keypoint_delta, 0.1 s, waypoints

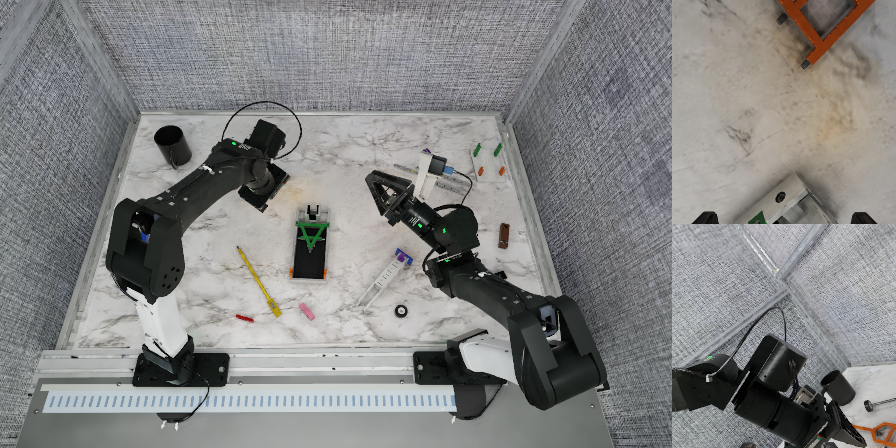R 85 628 450, -75 -26 60, 35 62 70, 30. L -146 815 537, 7 94 33, 59 -30 75, 59. Camera 923, 2 87 48, 100 -2 0

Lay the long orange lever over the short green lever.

R500500500501502502497497496 L454517568495500508564503458
